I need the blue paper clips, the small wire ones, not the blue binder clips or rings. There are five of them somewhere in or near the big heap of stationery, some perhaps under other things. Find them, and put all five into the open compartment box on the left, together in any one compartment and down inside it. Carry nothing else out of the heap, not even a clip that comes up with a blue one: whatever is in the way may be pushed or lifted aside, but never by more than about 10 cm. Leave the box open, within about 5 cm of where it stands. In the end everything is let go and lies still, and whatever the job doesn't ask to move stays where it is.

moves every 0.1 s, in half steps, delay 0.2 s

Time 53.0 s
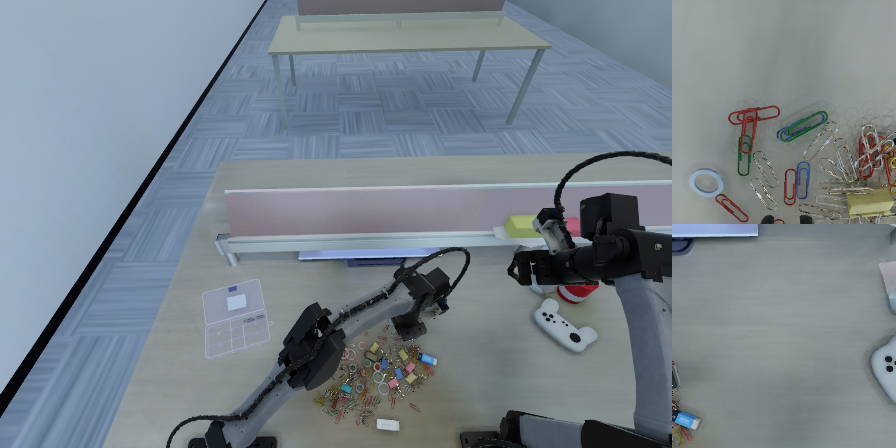C547 R602634341499587548600501500093 L543700335506600504532502405013

L502504490
L502506490
L500508489
L500508489
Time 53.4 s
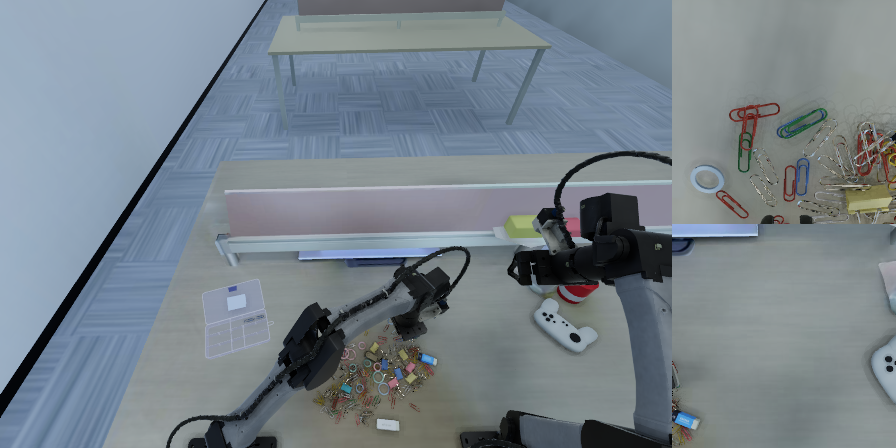C547 R602634341499587548600501500093 L543699335506600504532502405013

L500508489
L500508489
L500508489
L500508489
L501520487496498505488
L502530486495500506488
L502536486494500508500
L502538486494500508500
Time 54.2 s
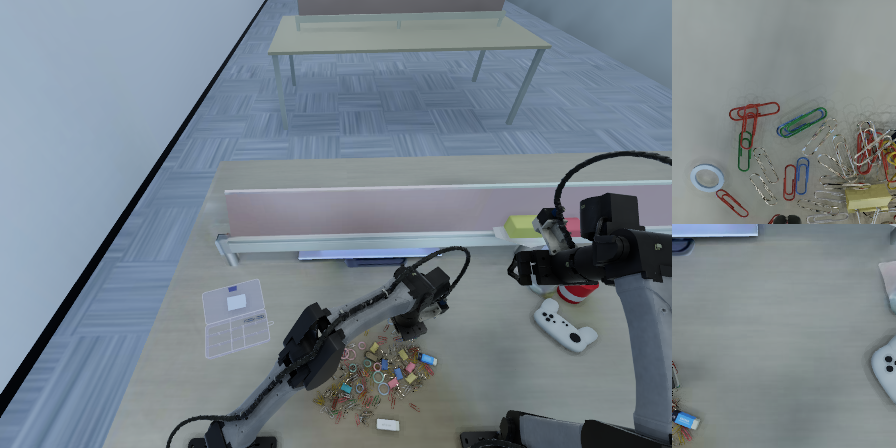C547 R602634341499587548600501500093 L543700335505600504532502405001

L501532487495500506500
L501526487495500506500
L503524488495500506500
L504526486495502506500
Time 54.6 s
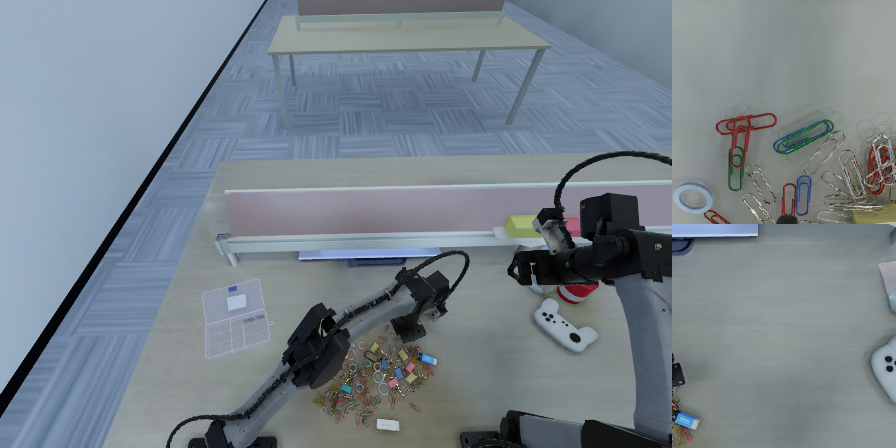C547 R602634341499587548600501500093 L543704335502600502532501405000

L500524485495502506500
L498518484495502506500
L500512485496500505500
L500510485
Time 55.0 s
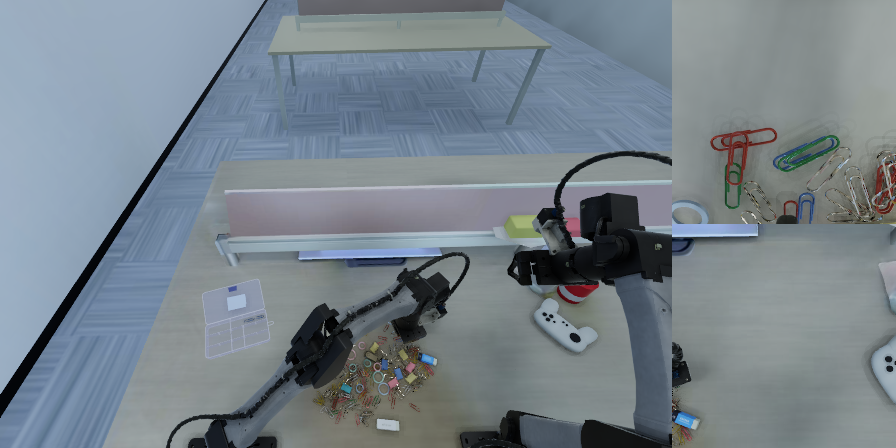C547 R602634341499587548600501500093 L543706335501600501532501405000

L500510485
L500510485
L500510485
L500510485
L500510485
L500510485
L500510485
L500510485
L500510485
L500510485
L500510489
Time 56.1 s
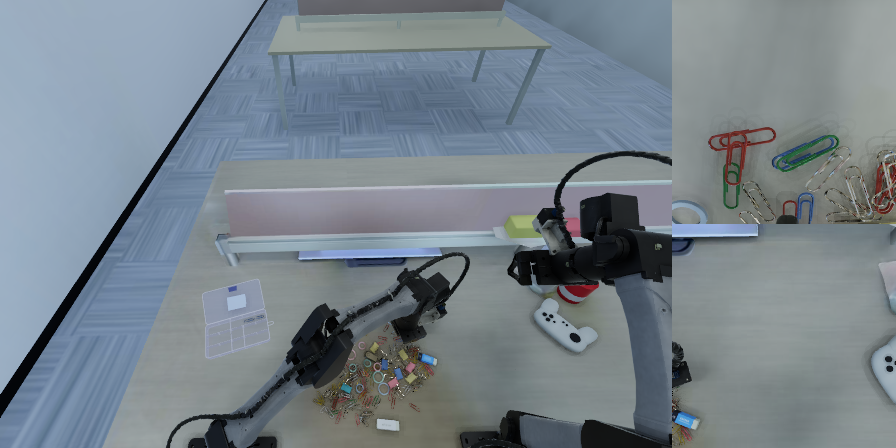C547 R602634341499587548600501500093 L543706335501600501532500405000

L501506492
L499506493
L501506494
L500504496
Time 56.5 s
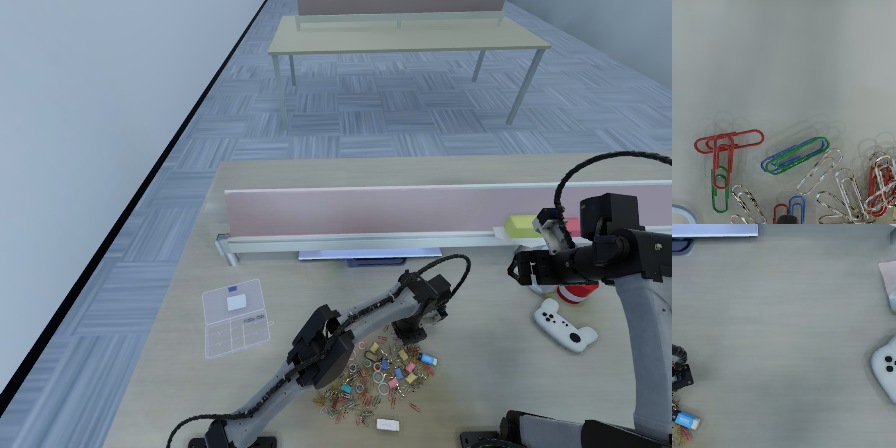C547 R602634341499587548600501500093 L543707334500600500532500405000

L500504496
L500504496
L501504494
L501504494
L500504496
L500504496
L501504494
L501504494
L500504496
L500504496
L500504496
L501504494
L501504494
L500504496
L500504496
L500504496
L500504496
L501504492
L502504490
L502504490
L501504492
L501504494
L500504496
L499504497
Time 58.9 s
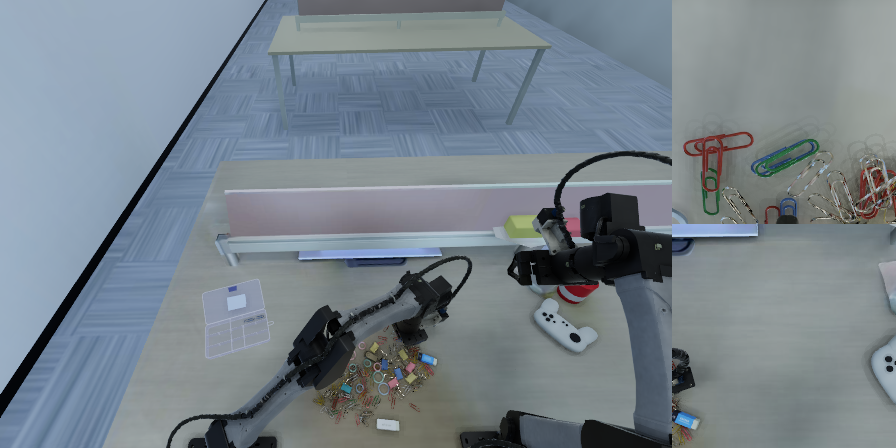C547 R602634341499587548600501500093 L544707333500600500532500405000

L499504497
L499504497
L499504497
L499504497
L499502497
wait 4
L499504497
L499508497
L497512497499500502500
L497514497
L497514497
L497514497
L498512499
L500510500
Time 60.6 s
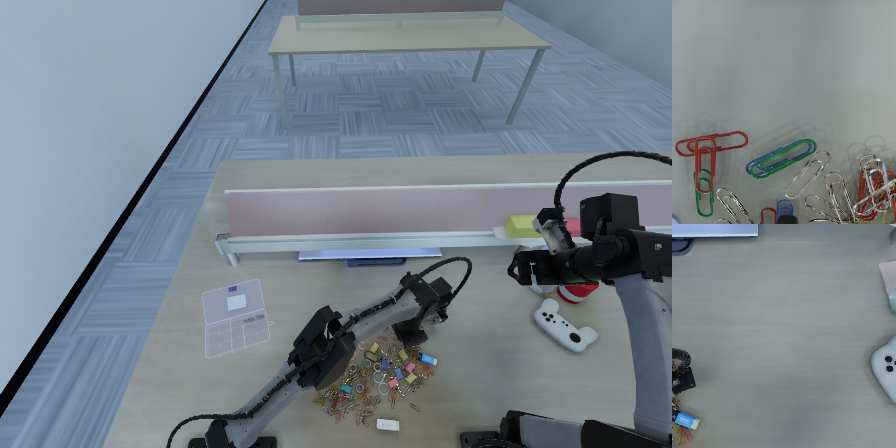C547 R602634341499587548600501500093 L543708332499600499532499405000

L500508500
L500510500
L500510500
L500510500
L500510500
L500510500
L500508500
L500508500
L500508500
L498508499
L494506508
L489504515
L484504521
L483504528
L481504533
L476504540
L477504538
